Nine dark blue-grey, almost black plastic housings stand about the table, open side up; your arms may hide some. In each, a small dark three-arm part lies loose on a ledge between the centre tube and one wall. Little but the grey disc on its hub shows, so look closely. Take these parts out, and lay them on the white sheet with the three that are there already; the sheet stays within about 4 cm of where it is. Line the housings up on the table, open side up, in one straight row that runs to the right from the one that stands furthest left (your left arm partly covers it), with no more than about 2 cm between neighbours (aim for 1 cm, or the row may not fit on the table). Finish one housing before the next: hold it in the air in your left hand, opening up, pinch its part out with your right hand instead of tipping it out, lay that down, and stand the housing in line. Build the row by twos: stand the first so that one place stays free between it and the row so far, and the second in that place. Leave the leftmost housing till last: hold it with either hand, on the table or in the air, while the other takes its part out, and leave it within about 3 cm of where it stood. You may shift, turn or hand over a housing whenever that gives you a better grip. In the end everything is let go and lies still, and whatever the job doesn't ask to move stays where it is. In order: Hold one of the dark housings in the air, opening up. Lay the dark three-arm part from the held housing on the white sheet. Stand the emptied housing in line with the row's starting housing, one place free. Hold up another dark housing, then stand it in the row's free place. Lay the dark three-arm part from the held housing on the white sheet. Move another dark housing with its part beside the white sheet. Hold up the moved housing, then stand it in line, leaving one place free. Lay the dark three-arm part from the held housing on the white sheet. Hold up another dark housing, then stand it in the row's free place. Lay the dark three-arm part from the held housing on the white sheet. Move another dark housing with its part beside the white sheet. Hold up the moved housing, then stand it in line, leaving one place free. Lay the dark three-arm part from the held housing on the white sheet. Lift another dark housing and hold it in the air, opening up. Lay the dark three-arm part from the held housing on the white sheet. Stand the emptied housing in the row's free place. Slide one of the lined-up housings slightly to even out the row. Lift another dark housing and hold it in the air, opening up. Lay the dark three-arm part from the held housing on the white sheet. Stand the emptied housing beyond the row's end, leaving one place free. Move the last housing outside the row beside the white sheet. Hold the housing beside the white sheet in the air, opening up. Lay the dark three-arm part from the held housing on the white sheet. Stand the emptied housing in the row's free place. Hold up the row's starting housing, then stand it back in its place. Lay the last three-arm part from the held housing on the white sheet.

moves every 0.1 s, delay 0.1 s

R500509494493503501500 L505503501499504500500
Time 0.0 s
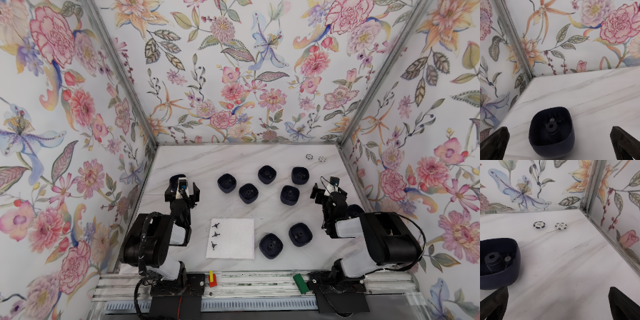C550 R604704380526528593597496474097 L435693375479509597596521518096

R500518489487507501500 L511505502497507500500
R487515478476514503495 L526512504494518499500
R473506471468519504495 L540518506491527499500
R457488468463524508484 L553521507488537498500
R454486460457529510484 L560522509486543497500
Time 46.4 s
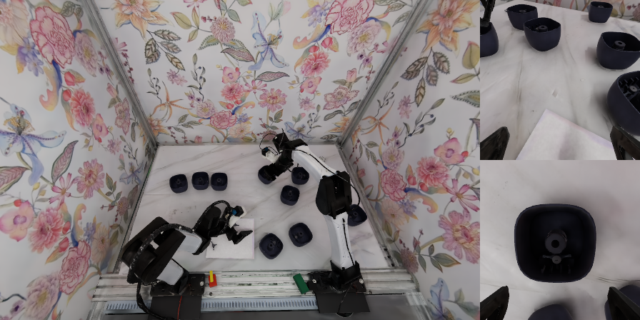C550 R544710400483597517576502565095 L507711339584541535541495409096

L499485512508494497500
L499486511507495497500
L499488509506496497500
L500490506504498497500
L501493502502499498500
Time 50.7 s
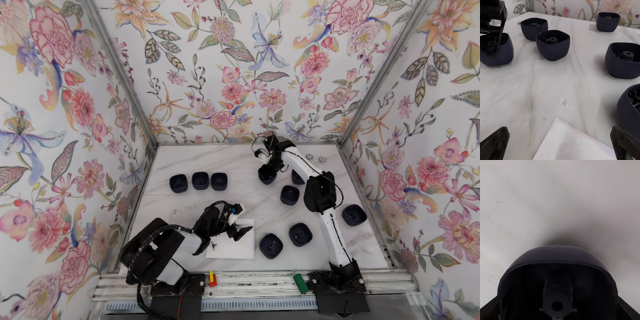C550 R537714406484597516574501567084 L507707342583536542545499411096

R492461464502466501490
R493478439500453499490
R489478430502445501490
R486479426504441504490
R484480430506439506490
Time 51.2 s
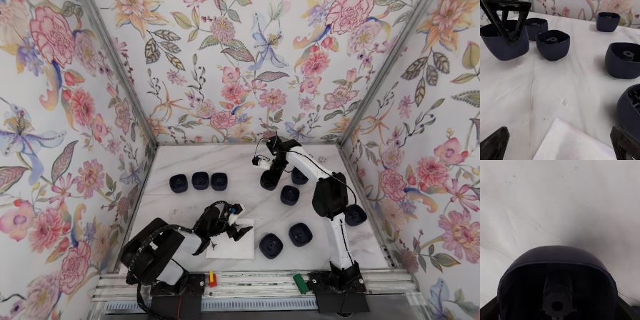C550 R537708384480598501532505594084 L507707342583536542545499411096

R485486434506440506490
R486492435505441506490
R487505446504451505490
R489516456504460505490
R492523473503474505490
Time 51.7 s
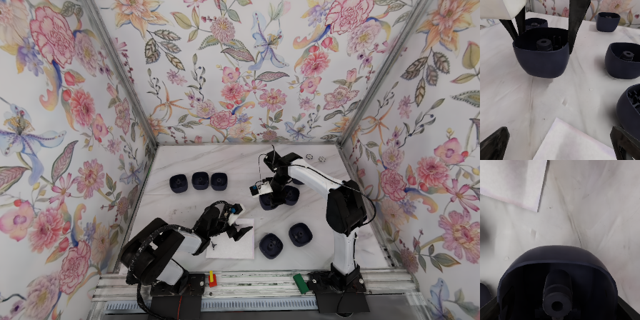C550 R533710359480597489468505595084 L507707342583536542545499411096

R494525486502485504490
R495513496502492504490
R494505499502496504490
R495500498501497503490
R497499495499498502490
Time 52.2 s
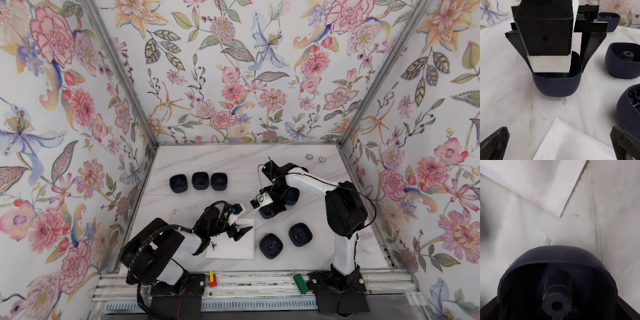C550 R533717356479597489458502591084 L507707342583536542545499411096

R497498494499498502490
R498498494498498502490
R498498493498498501490
R498497493498498501490
R498497495
R498498496
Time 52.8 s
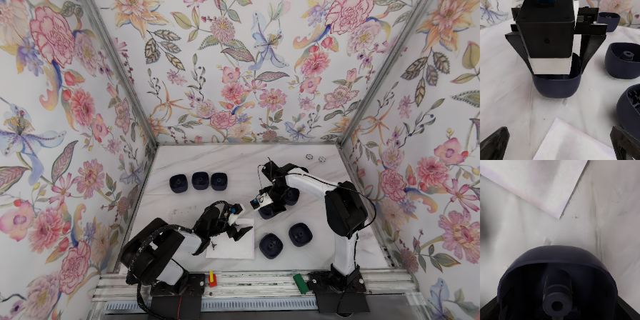C550 R532717356478597488457502590084 L507707342583536542545499411096

R500498496
R501498497
R501498498
R501498499
hold
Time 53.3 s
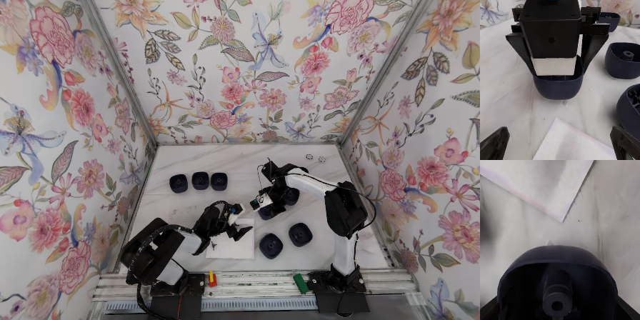C550 R532717355478597487457503590084 L507707342583536542545499411096

hold
hold
hold
hold
hold
R499502501
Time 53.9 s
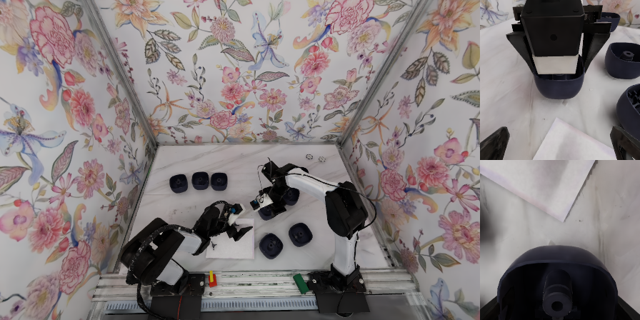C550 R532717355478597487456502590084 L507707342583536542545499411096

R499505502
R499508501
R500512501
R500511501
R500509501
R499506503501500501514
R499506502501500500513
R499505502500500500510
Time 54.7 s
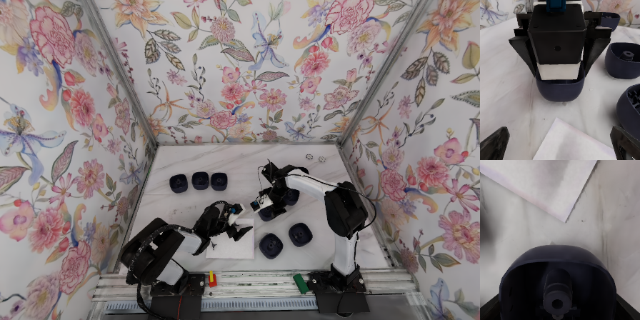C550 R532719354478597487456502590095 L507707342583536542545499411096

R500504501
R501501499
R502497497498500499500
R504480496497502498500
R505462495497504497500
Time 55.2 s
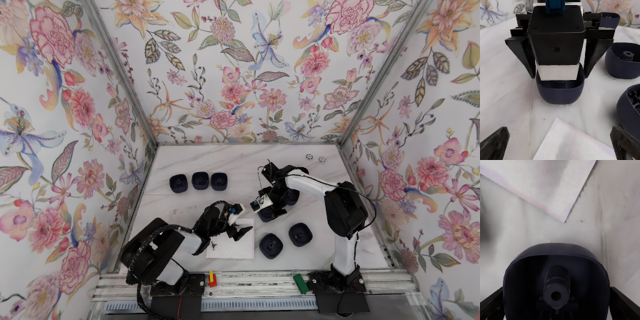C550 R533718354479597486456504590095 L507707342583536542545499411096

R504441501499514497500 L505500504
R505428506501524497500 L511500508501499500500
R510435509501539496492 L526499516
R515450511500550494492 L539496522
R519474511498557493484 L535494521502498499500
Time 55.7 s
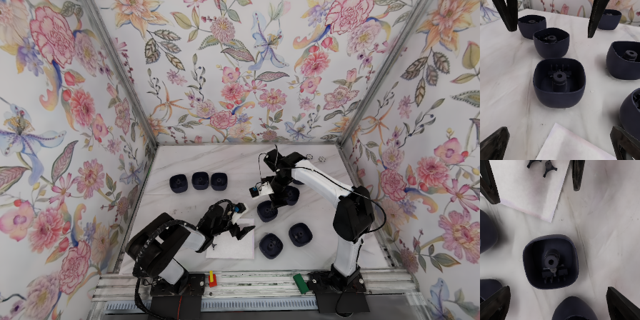C550 R532695357475597495483500598088 L514709345583538540544499410096

R520488514497561493484 L524494517501498499500
R520495516498563493484 L509496510
R520498517498564493484 L502500506
R520499517499564493484 L499503503
R520499518499565494484 L499503503
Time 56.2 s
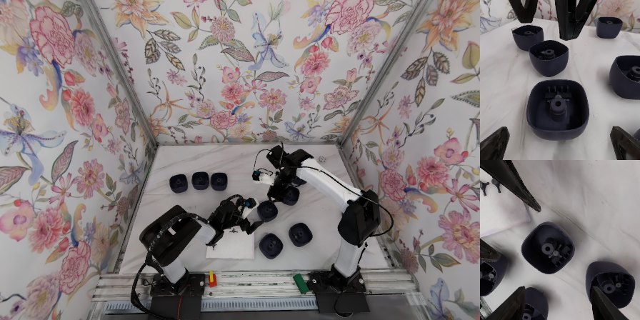C550 R537693360484599504551504586057 L521707348584536540543500410096

R520498518499565494488 L499503503
R519497518498565495494 L499502503
R518498520498564495500 L499502502
R519502520496564495500 L499502501
R521506519495565495500
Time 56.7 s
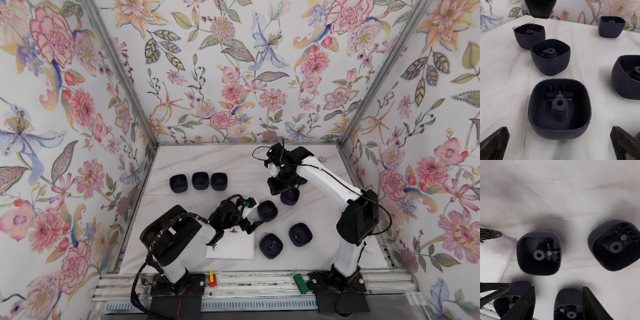C550 R541691364493599509595504530046 L520708349583536541545500410096

R521506518495565495500
R521504517495564495500
R520503517495564496500
R520504517496561496500
R520505516496558497500
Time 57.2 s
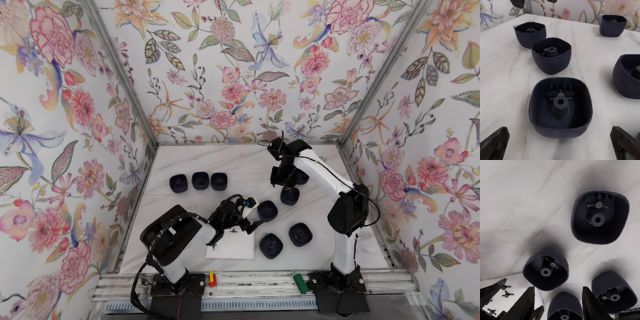C550 R545691369499600504591503458046 L520708349583537542545500411096

R517506514497545497500
R514505512498534497500
R510505509498521497500
R508505507499513497500
R507506506499508496500
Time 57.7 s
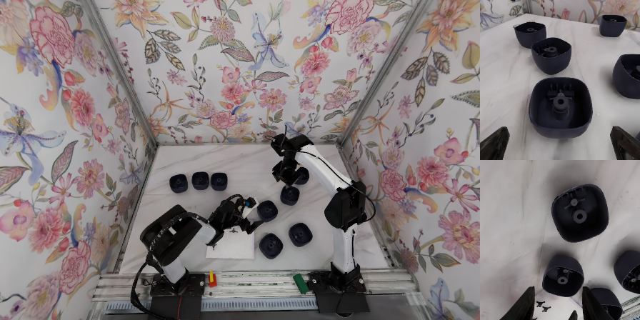C550 R548691372499600502569502427046 L520708349583537542545500411096

R507506506499506496500
R508506506499505496500
R507506506499504496500
R507506505500503496500
R506503504500502497500
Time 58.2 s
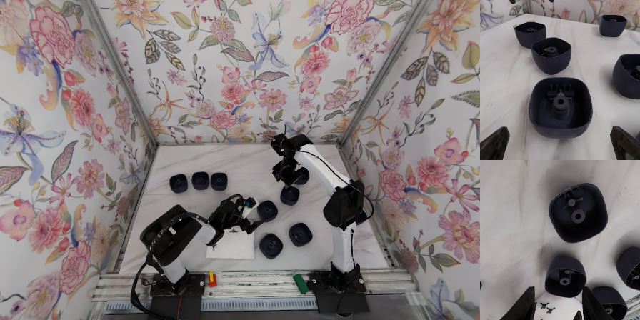C550 R548692373501600500565500424046 L520708349583537542545500411096

R505500503
R503500502
hold
hold
hold
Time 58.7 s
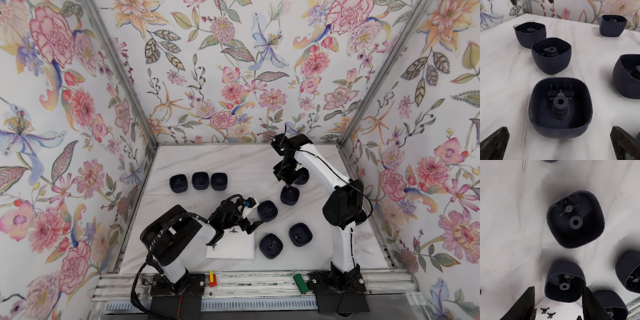C550 R550692374503600501564499423046 L520708349583537542545500411096

hold
L502500500501501499500
L503500500
L509505504
L515507508503501498500
L521511511503500498500
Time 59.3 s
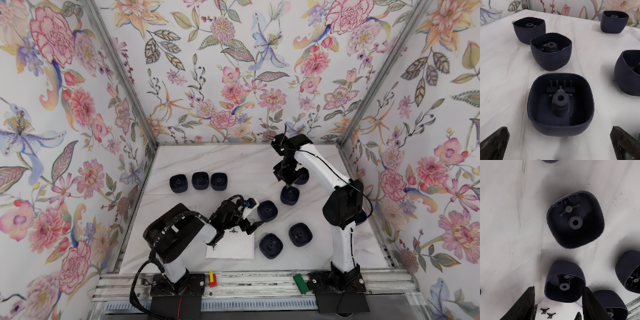C550 R550692374503600501564499423046 L522712350583539541545499410096

L524512512503500497500
L520507511503499497500
L515503510503499497500
L508496507503499497500
L505494506503499497500
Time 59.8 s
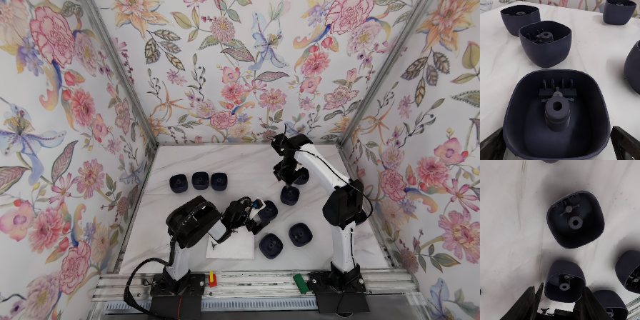C550 R550692374503600501564499423046 L528719352583539539543499410096

L502493504503499497500
L502494503502499498500
L501495503
L501495503
L501495502
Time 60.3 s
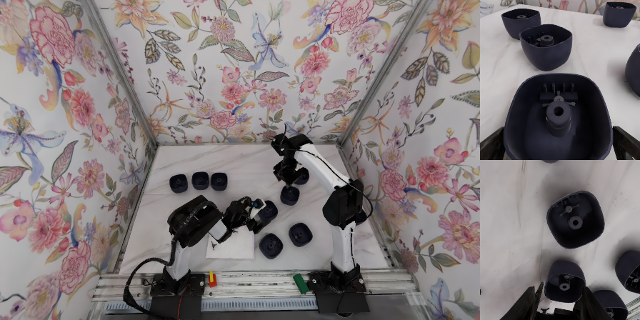C550 R550692374503600501564499423046 L528718353583538540543499410096

L501496502
L501497501501500499492
L501498501501500499492
L501499500501500500484
L500500500500500500484
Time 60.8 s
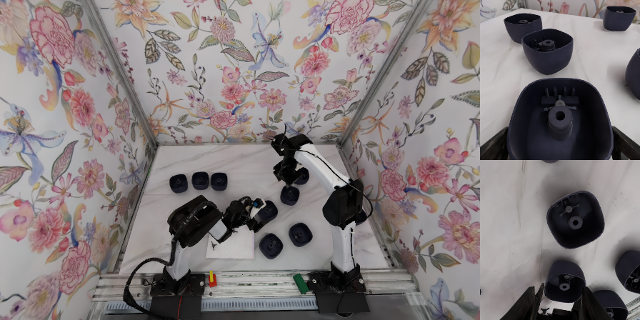C550 R550692374503600501564499423046 L529717353584536541544500410084

R500500499 L500501499500500501486
R500500498 L499502499499500501487
R496495494 L498500500498499502492
R491490490500501500500 L497499499498499503492
R479487481 L497483503497495503492
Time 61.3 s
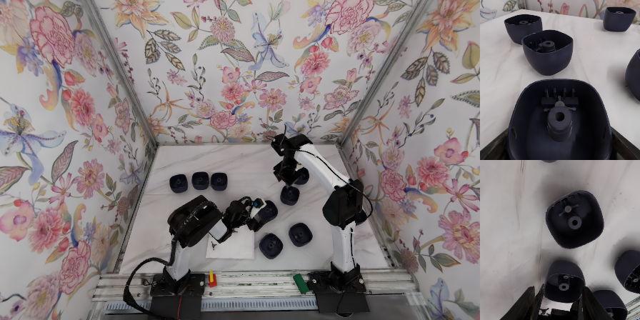C550 R550692373503600500564498423046 L529717353584537541544500410083

R465484472 L496468507497490503490
R467489475502500501500 L502454513499482501490
R476493482503501502500 L508449518501475500490
R492497491503502502500 L509466514500479500490
R500499496503503502500 L503484510499484501490
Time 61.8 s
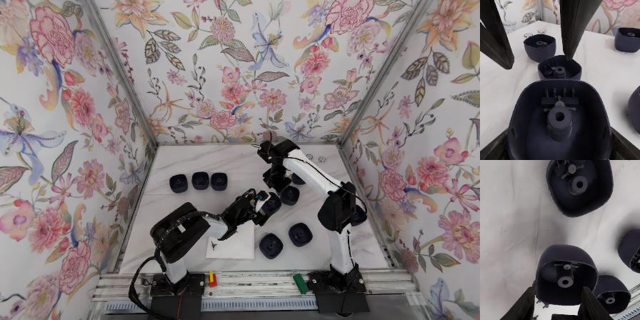C550 R539694364505600497566494425046 L534700356577534554558501418083

R501492500504502503500 L495499507498490502490
R499486502505502503500 L492500507498493502490
R499484502506501504500 L496496505500496500490
R499483501505501503500 L498494503
R500484501505501503500 L499492503
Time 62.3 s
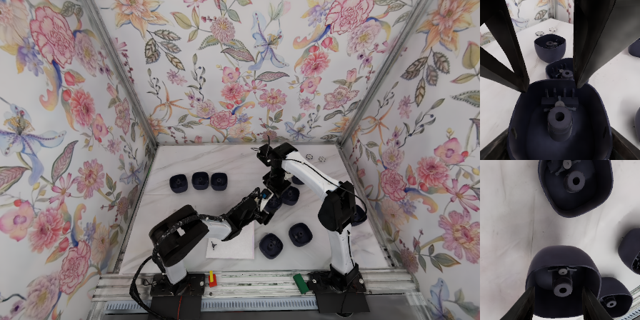C550 R539696364506600497565494425046 L533701357571538559564501423083

R500484501505501503500 L499492503
R500485501504501503500 L500492502
R500490501503501502500 L500492502
R500497501 L500493501
L500495501
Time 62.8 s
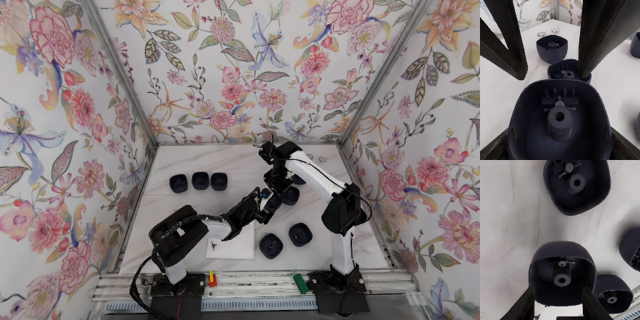C550 R539692364503600501565499424046 L533700357571537560564501424083

L500497501
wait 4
R497503500501500502500
R494505499502501504500
R493512495502501506500
R491516492503501508500
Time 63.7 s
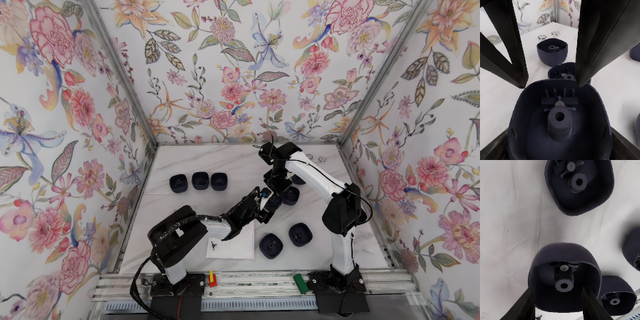C550 R538694364501600501564500423046 L533700357571537560564501424083

R493517493502501507500
R494518497502501505500
R495514501502500503500
R497510499
R497503499
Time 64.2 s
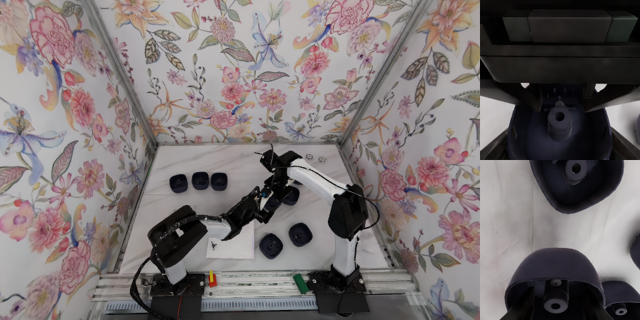C550 R539702361498600501563502422046 L533700357571537560565501424083

R498500498
R498498498
R499498497
R499498497
R500498496
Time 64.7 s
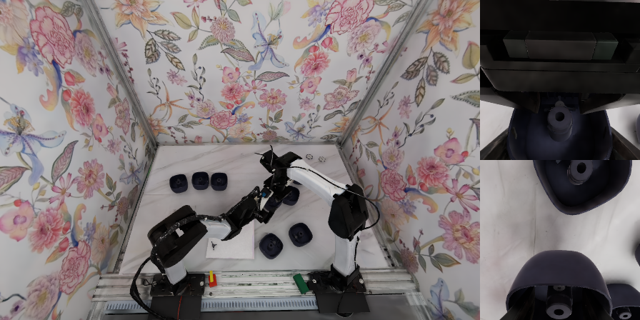C550 R538702362497600503563504422046 L533700357571537560565501424083

R499499496
R499499497
R499500499
hold
hold
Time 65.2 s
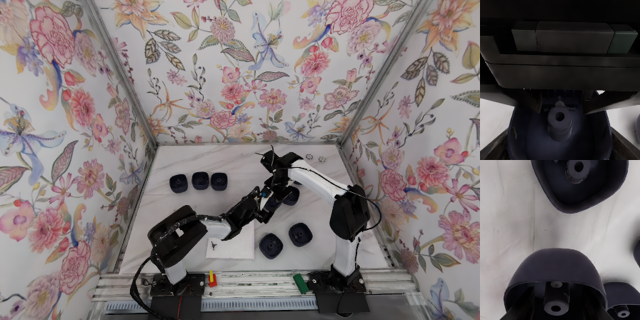C550 R538701361497600503563504422046 L533700357571537560565501424083

hold
R498501500
R497501500
R497501501
R498501501
R499501502
R499501502
R499501502
R499501502
hold
R499500502
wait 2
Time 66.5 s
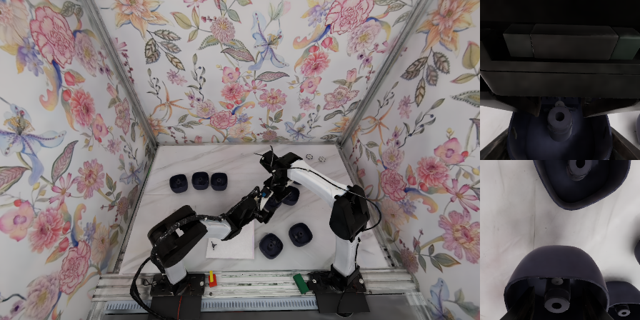C550 R537701361496600503563505422046 L533700357571537560565501424083

R500502500
R501503499
R501503499
R501502500
hold
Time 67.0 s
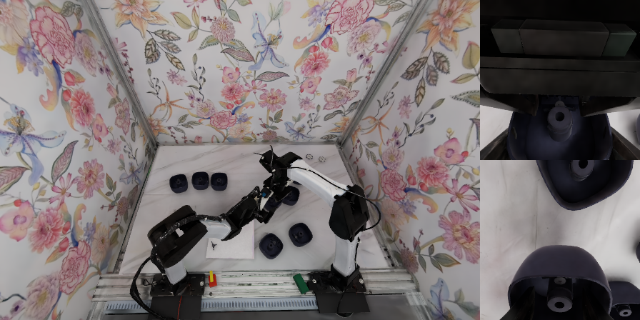C550 R537701361496600503563505422046 L533700357571537560565501424083

hold
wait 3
R500502500499500499500
R500505500
R500510500497500498500
R501513499496500498500
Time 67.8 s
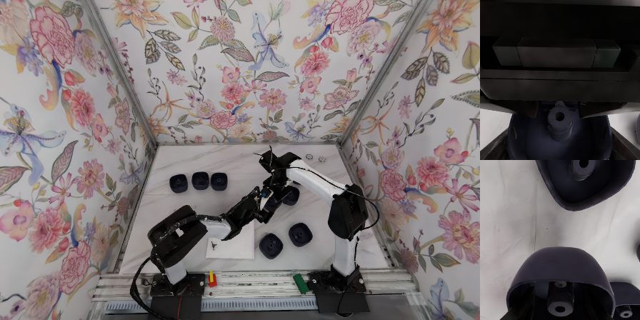C550 R537703361497600502563503422046 L533700357571537560565501424083

R501511499497500498500
R501506499
hold
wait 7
R501500500499500500492
R500500500499500500492
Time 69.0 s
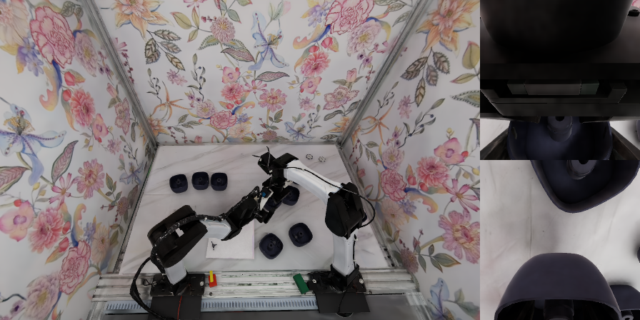C550 R537705361499600499563500422043 L533700358571537561565501424083

R500500499499500500485
R500500499499500500489
R500500499499500500492
R500500499499500500492
R500498498499500499492
R501496497
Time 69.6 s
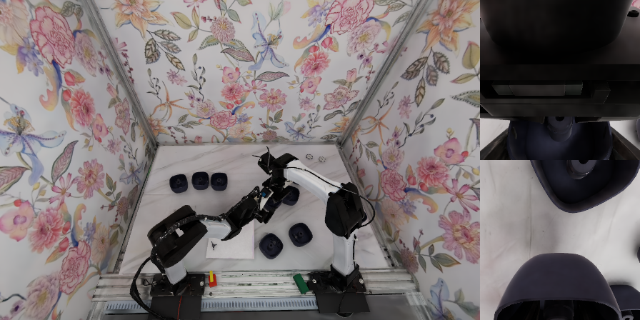C550 R537705361499600499563500422036 L533700358571537561565501424083

R502488496
R504480496498500499490
R503471497
R503466498
R505473499499500499490
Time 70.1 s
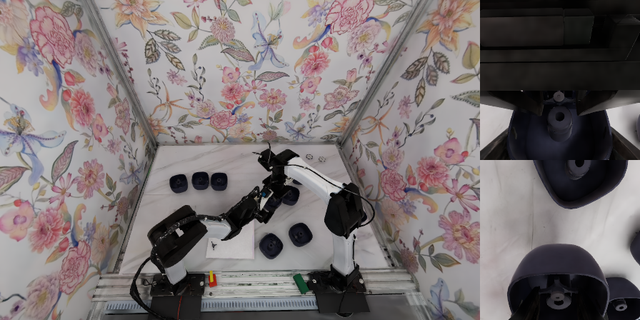C550 R537698361498600499563500422036 L533700358571537560565501424083

R508480501499500499490
R508490500
R507496502
R505499501
R503499501
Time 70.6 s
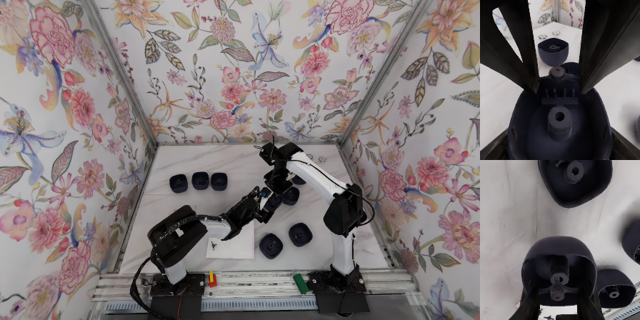C550 R538693362499600498563499422036 L533700358571537561565501424083

R502498501
R502498502
R501498502
R501498502
hold
hold
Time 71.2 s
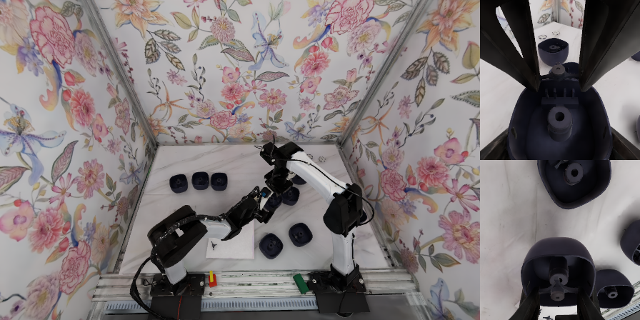C550 R538693362499600498563499423036 L533699358571537561565501424083

hold
R501499500 L497501502500501500490
R501500499 L495501504500503500490
R498495496501498500490 L482503517500505500490
R494489493501497500490 L469505529500508501490
R478492479502489500490 L463514541499517501490
R463496466504482501490 L467523542498528502490
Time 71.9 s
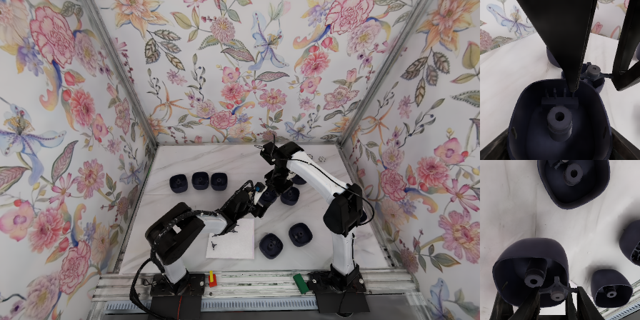C550 R538691362499600498564499424036 L523698368572535559563500423083

R446514445504473500490 L484535541497543502490
R438526434504469501490 L496547533494554503490
R437534432505468502490 L505547524493555502490
R436538436506468504490 L506544514492551501490
R436540438507468505490 L505535499492537500490
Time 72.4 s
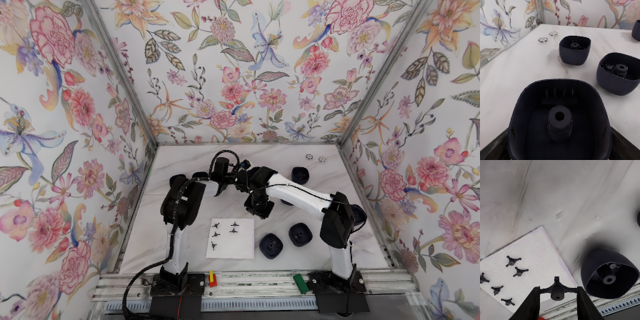C550 R515704333503600497590496457036 L518705398591535524523506403083

R435543439506468504490 L503530491491525500490
R442549447505472503490 L499528479488515500490
R451554454504476501490 L498525480488510500490
R468544473503485502490 L496524481489506500490
R481534487503491502490 L496522485489505500490
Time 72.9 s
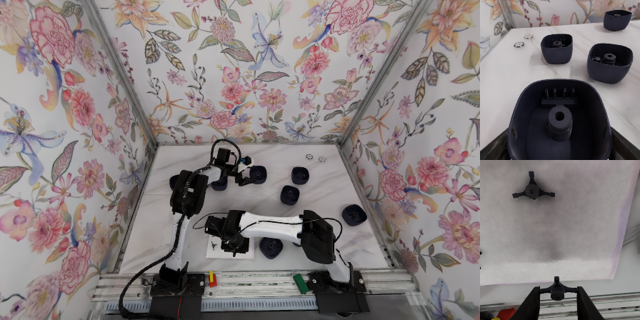C550 R495722308503600500600497494036 L520707399593535507504507400083

R491519499503497502490 L496521487490504500490
R498512501503499501490 L496521487490503500490
R501509500 L496519489491502500490
R503508500 L497513492493501500490
R503507500 L498510495496501500490
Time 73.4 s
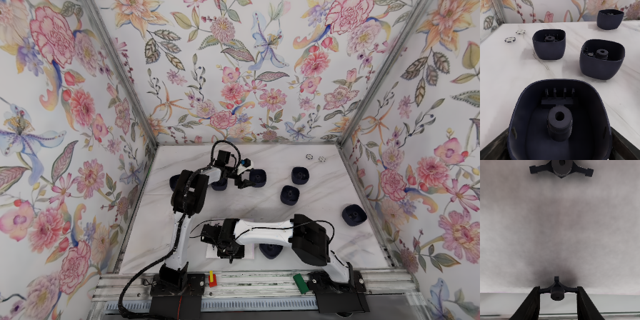C550 R493726308501600501600499496036 L520712397594535502502501400083

R503506500 L499510496
R503506500501499499514 L499513497
R502504500501500499511 L499516498
R501502500501500499507 L500513498
L500508500
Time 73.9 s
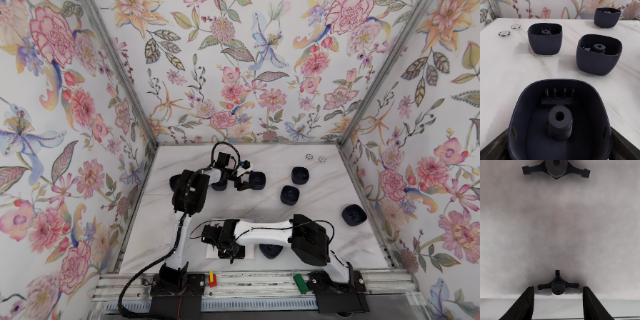C550 R493727309502600502600498496047 L519716396594535500501497400083

R503498499 L500503500
R505494498499500498500
R507477498499500497500 L500500501502500500515
R507459498499500497500 L500500501501499500515
R514436505 L500500501501499500511
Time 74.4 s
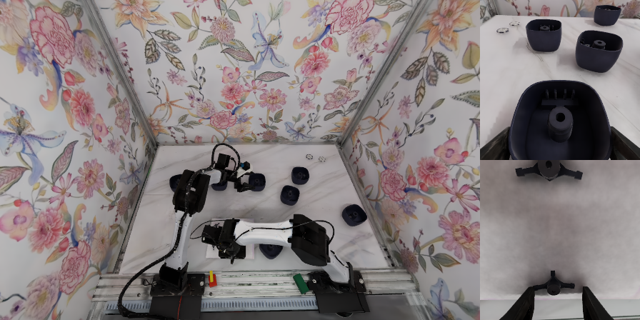C550 R495725309505600502600495496047 L519716396594535500501498400096

R522420511
R546415524500500502500 L500497500499499501500
R563414536501501503500 L500492499
R578432545501502503500 L500475501
R585455545501502501500 L500459502
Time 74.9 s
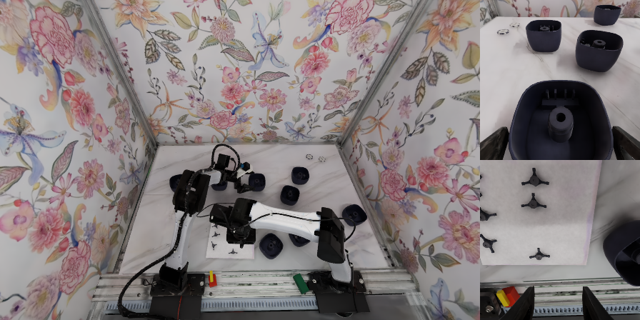C550 R508697320500600504600501493047 L519717395594535500501498400096

R587479541500500498500 L504445506501493501500
R583489541500499498500 L509433512506487500500
R580492541501498500500 L522441502506471499500
R579490542502497502500 L532458492505457497500
R578489543503497503500 L546478475502446497500
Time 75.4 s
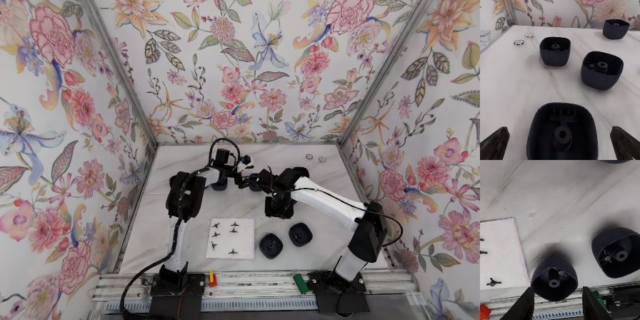C550 R544694339504600501599496483047 L522704391591538516519497402096

R576489544504496503500 L551480474503437496500
R574491544504496502500 L547476476506432496500
R574492544504496502500 L540471479508428495500
R573492545504497502500 L535479479509432494500
R572492548504498502500 L533492474508436494500
